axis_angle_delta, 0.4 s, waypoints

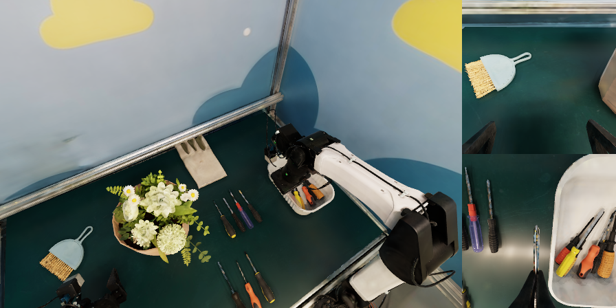R 348 -310 128, 12 0 -99, 2 -100 0, 4. L 381 295 74, 90 -6 -43, -5 -100 3, 92. Camera 155 2 762, 50 -29 -82, -50 -87 1

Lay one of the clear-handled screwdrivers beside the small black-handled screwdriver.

right position: 4.4 5.9 -3.1; rotation: 0.06 -0.14 -0.99 2.0; gripper: 0.0
left position: 0.0 0.0 0.0
